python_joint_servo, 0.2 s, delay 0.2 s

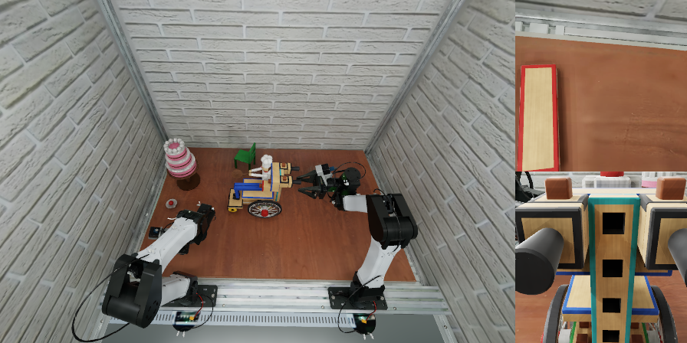R joints 5 110 53 70 -86 11, 366 -107 199, -1 100 1, 100 1 1, 51. L joints -14 71 37 -66 -48 -112, 167 391 93, 7 74 -67, 99 1 11, 57. Camera -115 67 889, 62 0 -79, 1 -100 1
right.servo_j([0.079, 1.922, 0.918, 1.219, -1.504, 0.193])
right.gripper.move(0.051)
left.servo_j([-0.249, 1.230, 0.648, -1.152, -0.831, -1.953])
left.gripper.move(0.057)

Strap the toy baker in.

right.servo_j([0.079, 1.922, 0.914, 1.225, -1.490, 0.198])
right.gripper.move(0.052)
left.servo_j([-0.196, 1.211, 0.589, -1.239, -0.803, -1.988])
left.gripper.move(0.056)
